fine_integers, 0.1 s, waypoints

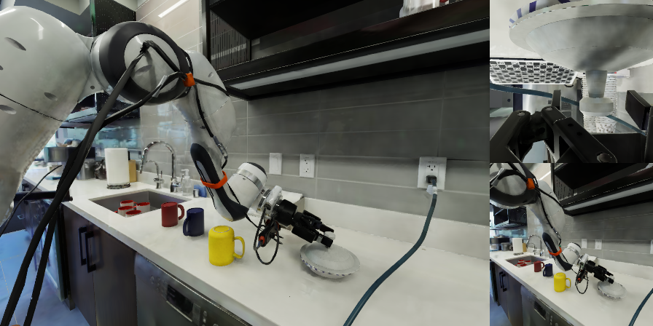R 671 -242 96, 25 -89 -37, 96 27 0, 69. Camera 109 -429 359, 73 67 -9, 68 -74 0
67067,-24210,9568,12377,16365,-8421,6881

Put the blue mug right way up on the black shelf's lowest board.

67136,-24149,9897,12389,16448,-8347,8896
